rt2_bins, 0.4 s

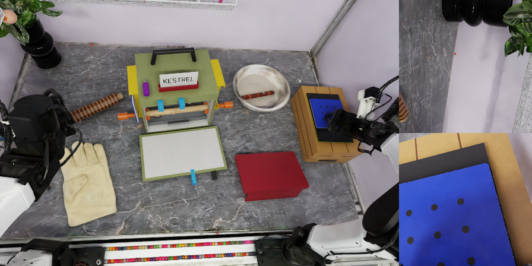R 361 -500 115, 68 -4 -73, -22 -96 -16, 85. L 365 317 203, 88 28 -38, 36 14 92, 41. Camera 12 22 734, 44 -10 -89, -5 -99 9

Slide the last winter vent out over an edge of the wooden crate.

0 130 134 129 128 128 131 17 128 128 128 128 128 128 142
